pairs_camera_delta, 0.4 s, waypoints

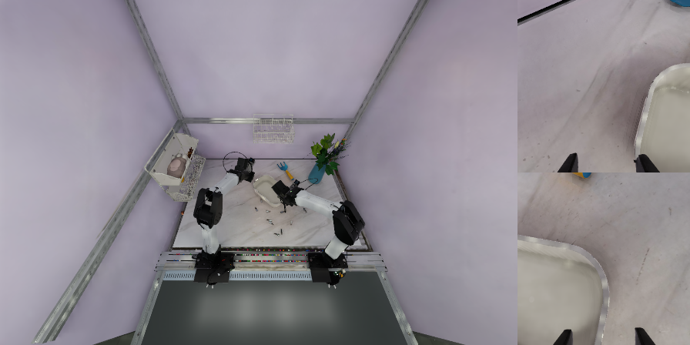R 182 149 919, 20 7 98, 83 52 -21, 42. L -59 15 1001, 29 0 96, 89 37 -27, 42. Camera 919, 0 -63 -77

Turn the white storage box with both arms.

R: position x=-26 y=+21 z=-10 rotation rx=-17.3 ry=-1.4 rz=+11.1 grip=-1 | L: position x=+31 y=+16 z=+15 rotation rx=-14.6 ry=+8.5 rz=+12.2 grip=-1
